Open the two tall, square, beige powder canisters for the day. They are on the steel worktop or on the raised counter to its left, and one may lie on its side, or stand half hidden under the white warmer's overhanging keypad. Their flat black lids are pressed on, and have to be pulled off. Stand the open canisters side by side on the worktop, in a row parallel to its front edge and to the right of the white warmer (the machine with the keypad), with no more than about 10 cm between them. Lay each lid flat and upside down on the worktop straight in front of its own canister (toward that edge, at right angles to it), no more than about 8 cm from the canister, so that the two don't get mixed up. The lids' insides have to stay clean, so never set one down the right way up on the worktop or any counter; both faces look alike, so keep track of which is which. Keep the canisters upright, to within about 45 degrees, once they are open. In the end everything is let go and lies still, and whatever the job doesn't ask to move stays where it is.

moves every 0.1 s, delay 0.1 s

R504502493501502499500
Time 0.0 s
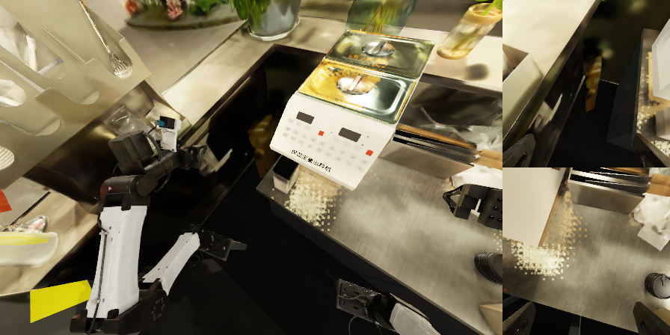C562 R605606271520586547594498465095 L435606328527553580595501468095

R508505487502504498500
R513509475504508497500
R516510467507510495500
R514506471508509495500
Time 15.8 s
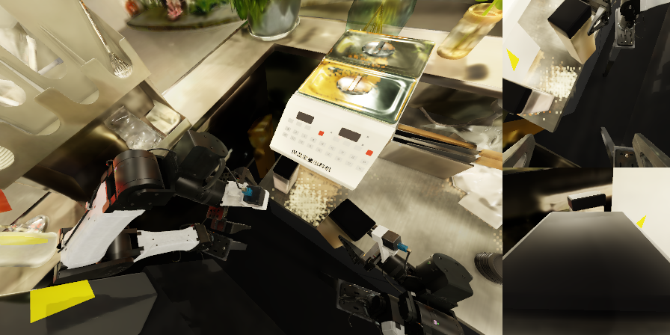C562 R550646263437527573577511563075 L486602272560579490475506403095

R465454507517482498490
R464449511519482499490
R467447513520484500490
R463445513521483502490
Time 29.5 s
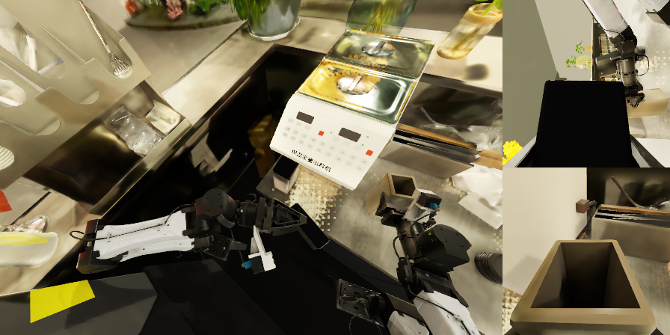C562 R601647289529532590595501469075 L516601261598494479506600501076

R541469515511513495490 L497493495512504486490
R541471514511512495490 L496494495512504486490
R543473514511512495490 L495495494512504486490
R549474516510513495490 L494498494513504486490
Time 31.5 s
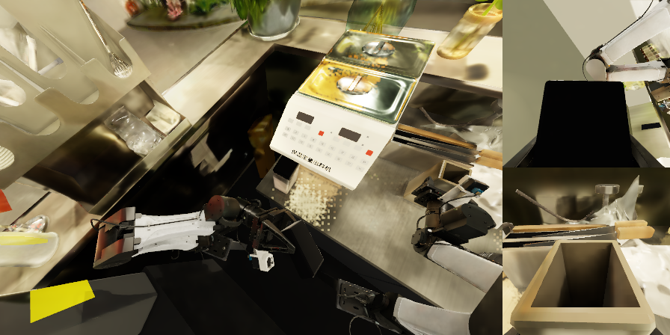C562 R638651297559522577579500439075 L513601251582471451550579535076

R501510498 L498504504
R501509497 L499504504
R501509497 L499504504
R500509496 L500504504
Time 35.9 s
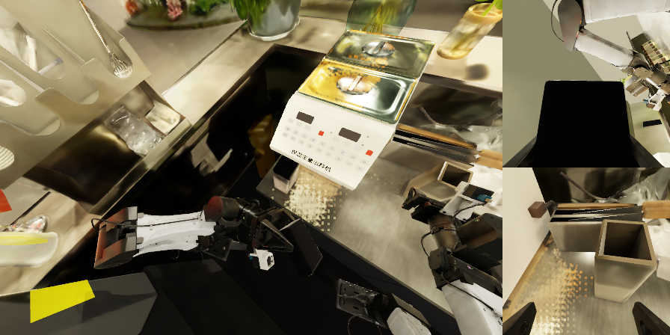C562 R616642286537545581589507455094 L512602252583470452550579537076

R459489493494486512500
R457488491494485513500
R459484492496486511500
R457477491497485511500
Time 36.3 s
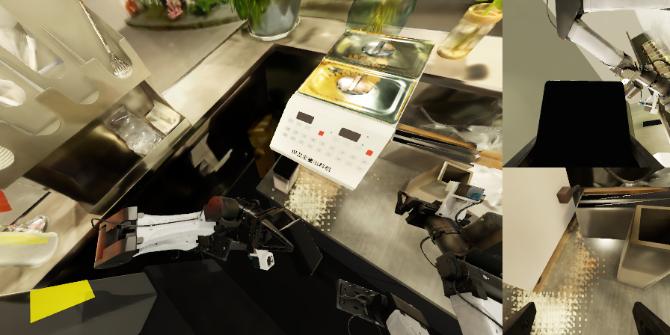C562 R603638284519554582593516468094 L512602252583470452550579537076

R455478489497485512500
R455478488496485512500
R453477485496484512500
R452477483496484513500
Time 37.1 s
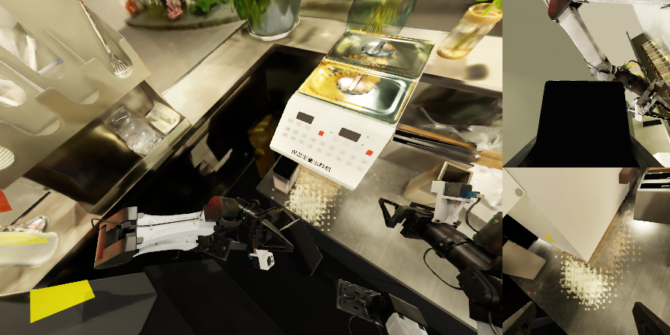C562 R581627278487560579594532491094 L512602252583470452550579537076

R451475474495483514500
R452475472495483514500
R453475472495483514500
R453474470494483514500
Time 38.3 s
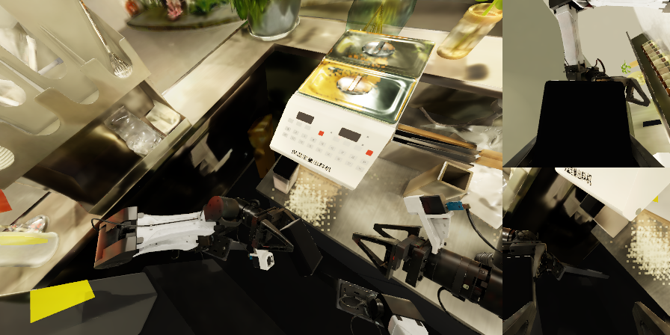C562 R546605257437557552575560526094 L512602252583470452550579537076

R455465454490477518500
R463472461491482515500
R473479471492487512500
R481486480493492509500
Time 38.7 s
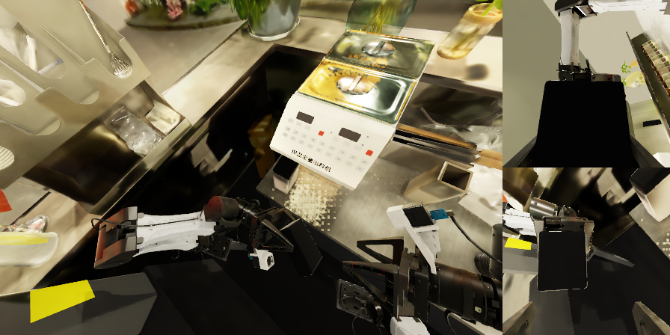C562 R533597245419550531559572536094 L512602252583470452550579537076

R485488485495494507500
R488488489498496506500
R490490493500497505500
R491493496501498504500
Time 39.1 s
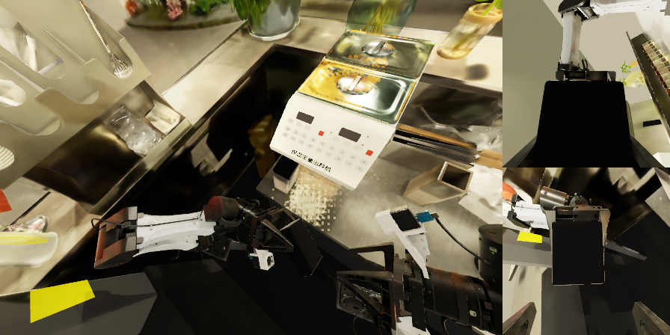C562 R529596243417549525555576535094 L512602252583470452550579537076

R492496497501499503500
R493499499
R495499500
R497498500
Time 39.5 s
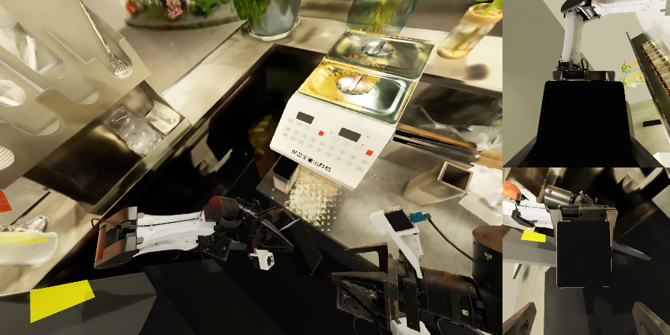C562 R527596243415547524553577535094 L512602252583470452550579537076

R499496499
R499496498
R499496497
R499497497
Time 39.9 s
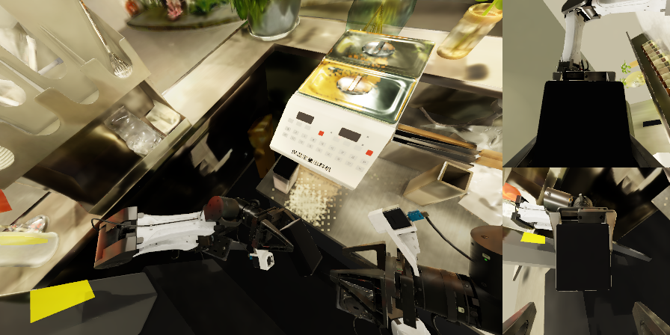C562 R527596243415547525553577535094 L512602252583470452550579537076

R499498497
R500499499
hold
hold
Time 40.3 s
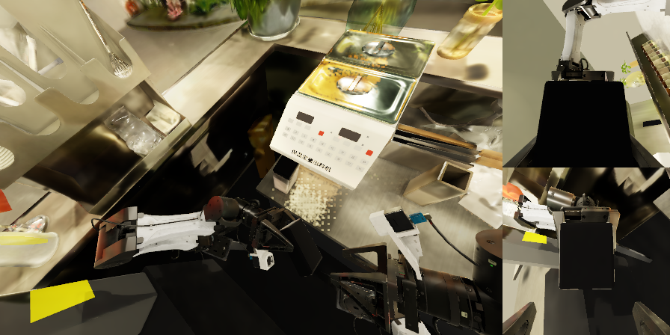C562 R526595243415546525552577536094 L512602252583470452550579537076

hold
R498502500
R495504500
R490507502
R488509503501501500500
R486509507502502501500
R485509510503504501500
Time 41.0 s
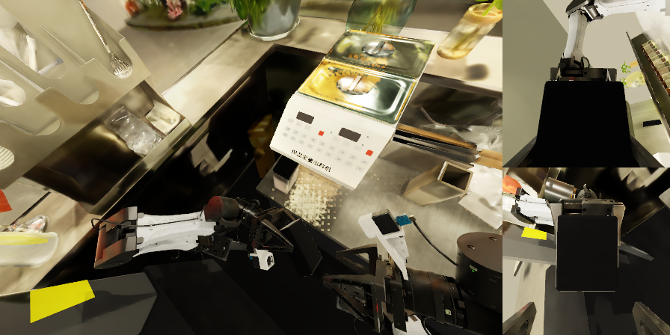C562 R523599241414547522551577537094 L512602252583470452550579537076

R484507513503504501500
R484505514503505501500
R484503515503505502500
R484503514502505502500
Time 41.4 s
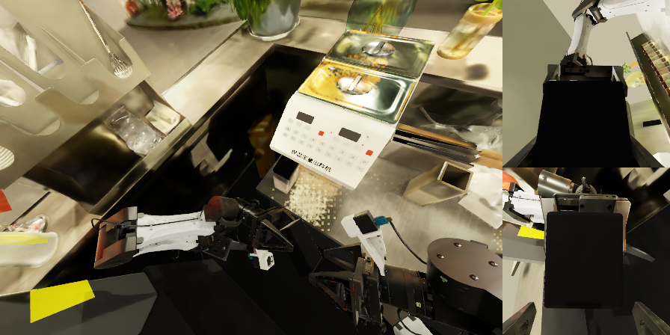C562 R517603243414546522551577538094 L512602252583470452550579537076

R487502513502505501500
R490500513502504501500
R494499511502504501500
R496500509501503501500
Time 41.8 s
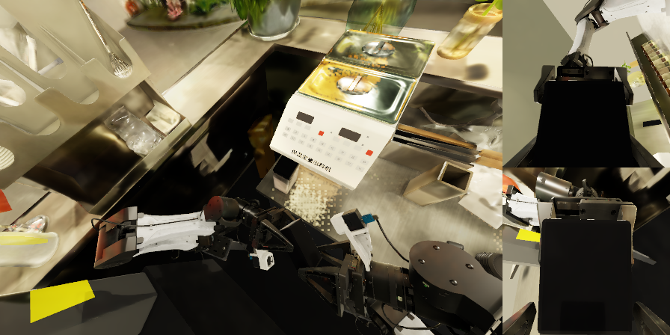C562 R514604244414546523551577538094 L512602252583470452550579537076

R498500506501502501460
R498499505501502500460
R499500504501502500460
R499500504501502500460
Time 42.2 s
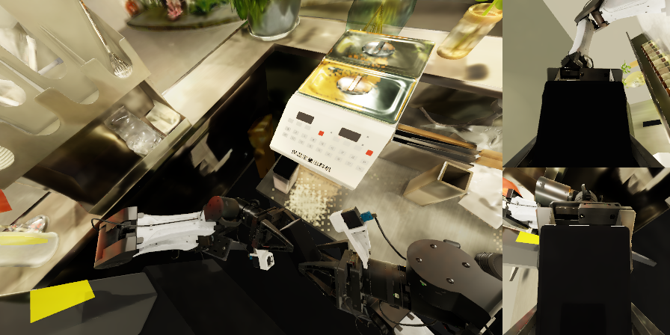C562 R514604245414545525551577537076 L512602252583470452550579537076

R499500504500501500460
R499500503
R499500503 L500500500500500500520
R499500503 L500500500500500500520
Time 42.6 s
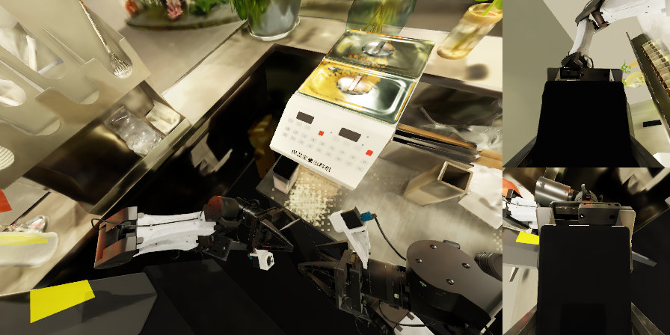C562 R514604245414545525552577537076 L512602252582470452550579537077

R499500503 L500500500500500500518
hold
R501499497
R502499497
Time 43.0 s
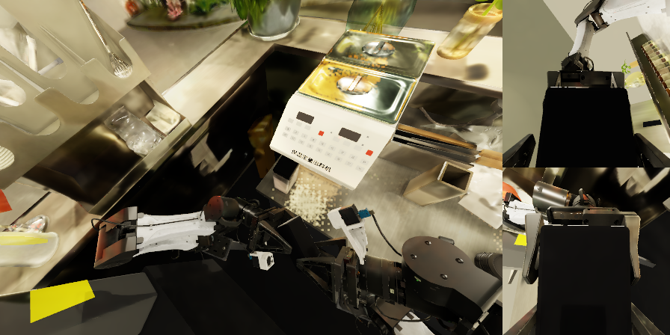C562 R513604247415545526552577537076 L512602252582470452550579537094

R507495495 L493502504
R512491493 L486505508
R524497495499502498490 L475510515498500500500
R533502498500505495490 L465511518497500500500
R536513502499507492490 L472505515492500500500
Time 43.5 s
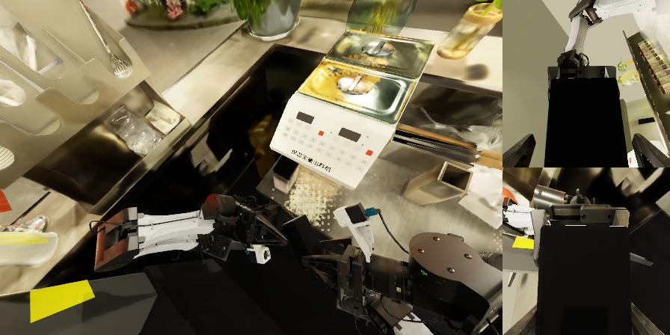C562 R518604248417547529555577533076 L509605257585471455546581536094

R533522503498507490490 L482498509489499499500
R528525504497506490490 L491495505487499499500
R527530506496507489490 L496497509484497500500
R527534508495508489490 L499497513482495501500
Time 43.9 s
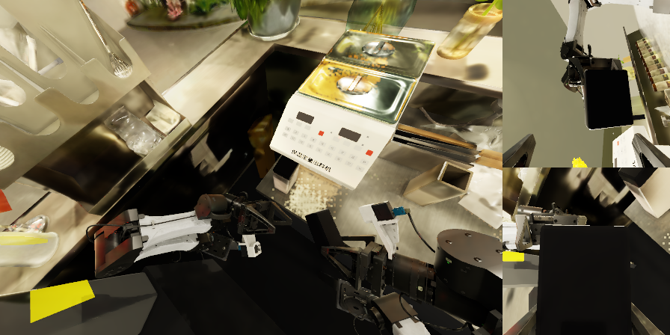C562 R529609252425553539565572526076 L504607261586469460545585529094

R528535509495509489490 L502499515481494501500
R530535511495510488490 L503500516481493502500
R532534511496510487490 L504502516480493502500
R532534512496510487490 L504502517480493502500
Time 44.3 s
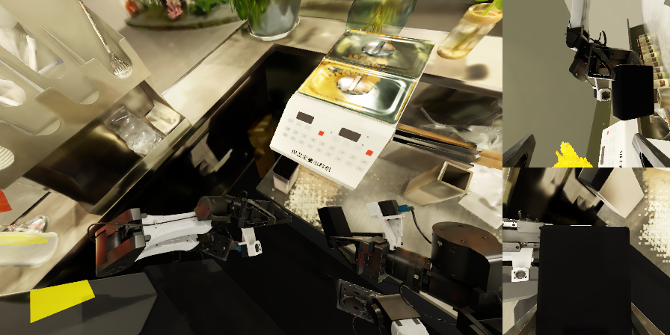C562 R539619257438563547575565513076 L505606265589464470541590515094

R534535512495510487490 L504503517480493502500
R534534511495510487490 L504505517480493502500
R535533512495510488490 L504505517480493501500
R525523507497506491490 L503505513485495501500
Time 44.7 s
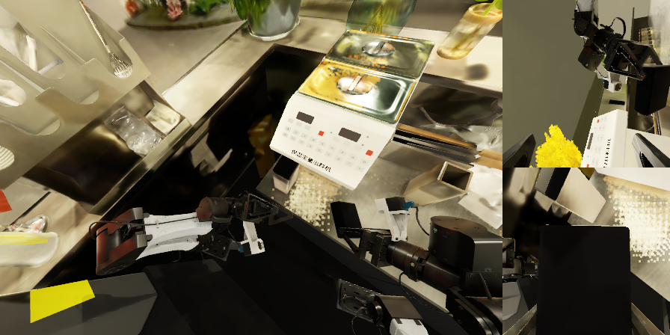C562 R550630261452572550583556499076 L507608270591462482538592501094

R526521508497506491490 L502504514485495500500
R529522508498507490490 L501503514485494500500
R535527510497509489490 L501504514483494500500
R526522507497506491490 L500503511486495500500
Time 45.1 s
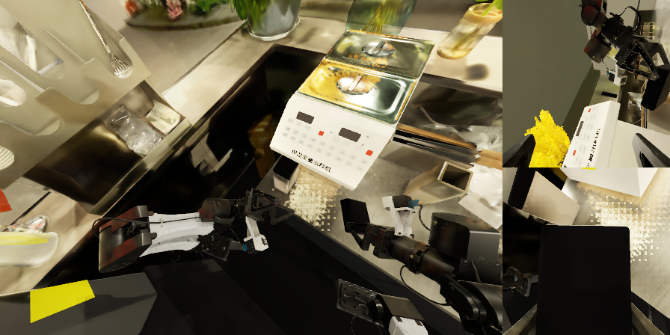C562 R557636264461576552586550491076 L508609273592462490537592491094

R527520507497506491490 L500506512485495500500
R530520507497507490490 L501508514484495501500
R537525508496510489490 L501510515482494501500
R527520505497506492490 L500507512486495500500
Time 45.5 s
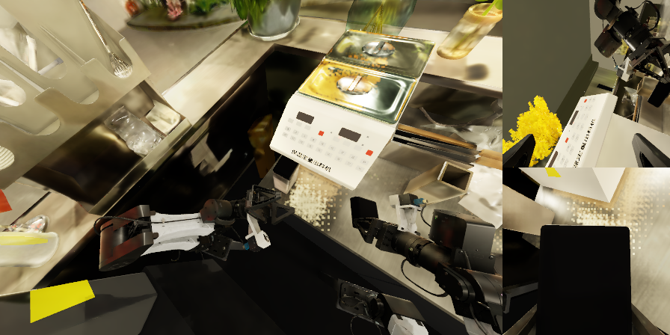C562 R568644267475581553589541479076 L509610277592462501537590479094

R529519505497506491490 L500509512486495500500
R532520505497507491490 L500510513485495500500
R538522505497509489490 L499510514483494500500
R528518503497506492490 L498506510487495499500
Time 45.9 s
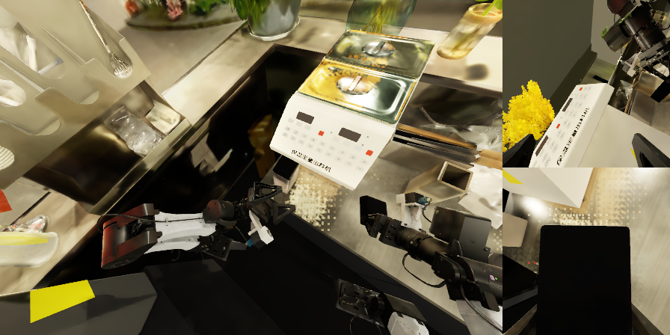C562 R576650269484585551589534471076 L509613280593464509537588470094

R529518503497506491490 L498507511486495499500
R533518503497507491490 L498510512485495499500
R540523503496509490490 L499514514483494500500
R530518501496506492490 L498511510487496500500
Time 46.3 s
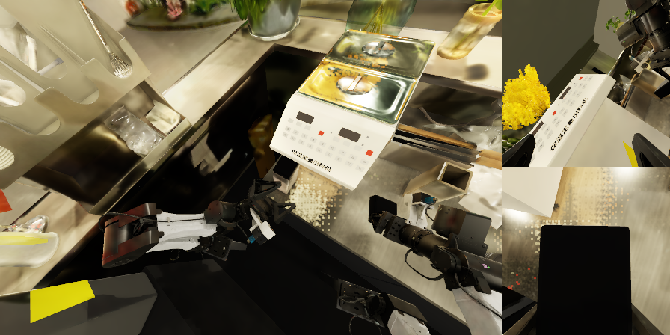C562 R586656270495587549589526462076 L510614283592465518539583460094

R530517501497506491490 L497510510486495499500
R533517502497506491490 L497511511485495498500
R541522501496509490490 L497515512483494499500
R531518500496506492490 L497512510487495499500
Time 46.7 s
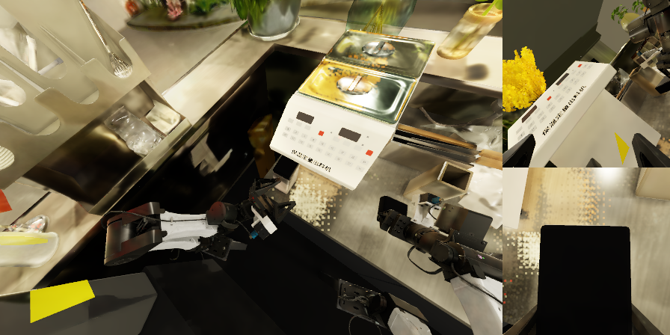C562 R596662271506588547587518454076 L510618286591468527541577451094

R531517499497506491490 L496510509487495498500
R534517499498507491490 L496512510485494498500
R539521498497509490490 L496515511483494498500
R540525497496509490490 L495519513480492497500
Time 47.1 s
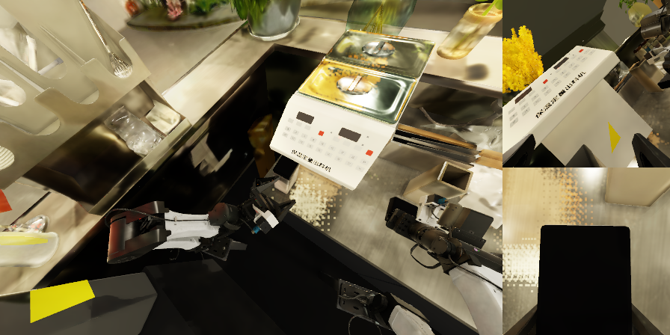C562 R607669271518589542583509445076 L510621289589472536545568442094

R540525498496509489490 L494523515478491497500
R531517499497506491490 L494519511483493497500
R520515500498503494490 L492518512482491496500
R512515500500501496490 L491520512480490495500
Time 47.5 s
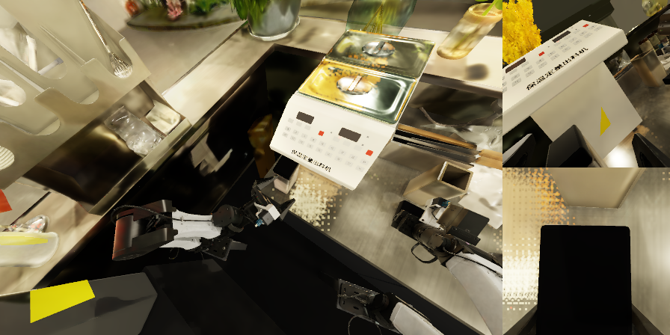C562 R616676270527588538579502439076 L509628293585480548550556434094

R507517499 L491525512477489494500
R504519497 L489529514475488494500
R503514499 L488531513475487494500
R503511500 L486531512475486493500
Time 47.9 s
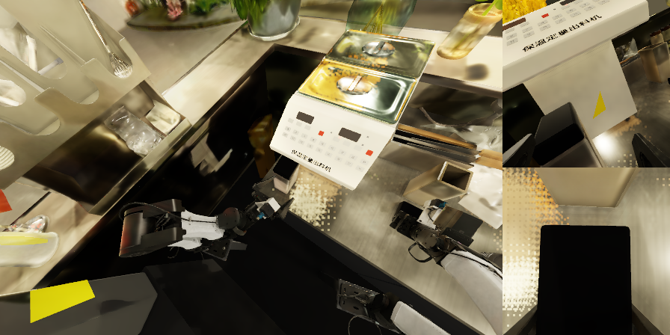C562 R617680270528588538579501439076 L508635296580488559558541429094

R502507499 L485534510476486493500
R501505497 L484535509477486493500
R500505496 L486526507483489495500
R499506495497500500490 L486521505486490495500
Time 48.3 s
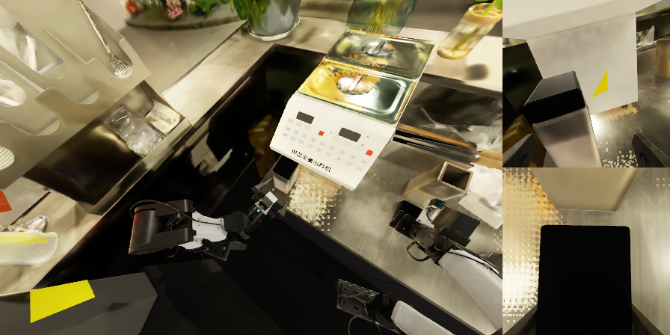C562 R618681271530587540579501439076 L505646298571500571569520431094

R499506495497500500490 L487518503488491495500
R499506495497500501490 L488519501489492496500
R499505495497500501490 L490515501492494498500
R498505495497500501490 L490512501494495498500
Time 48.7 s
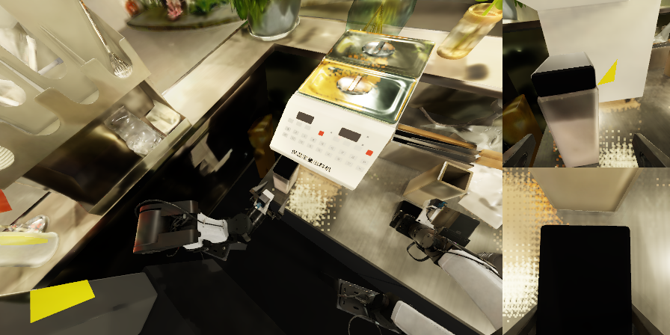C562 R618681271531587540579500439076 L503650299566505575575510434094

R498505495497500501490 L491511500495496498500
R498505495497501502490 L491512499495497499500
R497504496498501502490 L491511499496497499500
R497504496498501502490 L493507499497498499500
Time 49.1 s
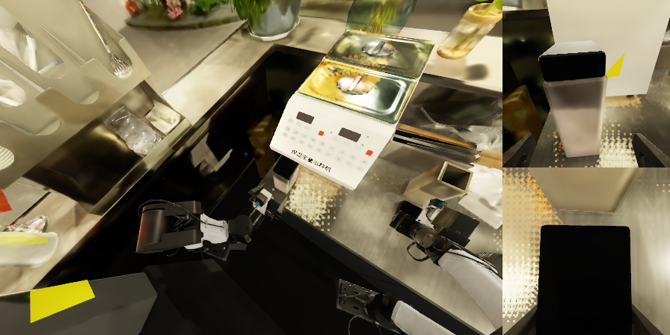C562 R619682271531587539579499439076 L500653300563508578578505437094

R497504496 L494508499497498499500
R497504496 L494507498497498499500
R498503497 L494507498
R498503497 L495505498
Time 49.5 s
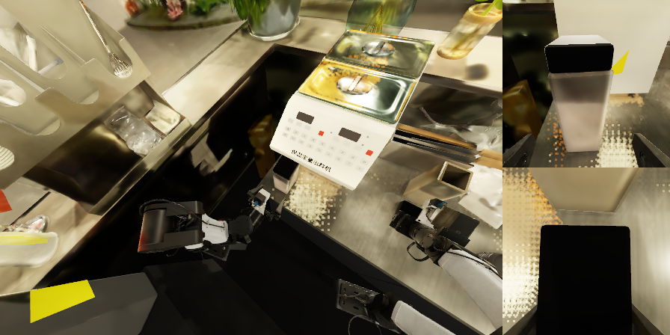C562 R619682271531587539579499439076 L500654300561509578579502438094

R498503497 L496504499
R498503497 L496503499
R498503497 L496503499
R498503497 L497502498
